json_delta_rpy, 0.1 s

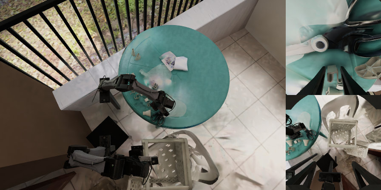R 274 -268 314, 44 3 -90, 3 -100 -2, 92. L 405 71 16, -1 1 -100, -80 -59 0, 39. Camera 279 -166 1180, 2 27 -96, 100 -7 0

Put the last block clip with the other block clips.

{"left": {"position": {"x": -0.3, "y": 0.2, "z": 11.4}}}
